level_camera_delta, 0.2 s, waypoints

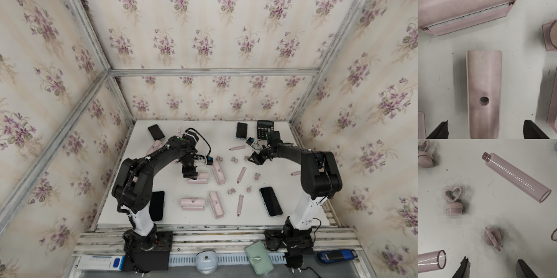R 254 822 543, -45 82 35, 63 1 77, 43. L -62 779 424, 26 96 0, 3 -1 -100, 69. Camera 875, 1 77 63, 100 -1 0

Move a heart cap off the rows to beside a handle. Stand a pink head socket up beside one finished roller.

R497506504500500500499 L500507501500499501499
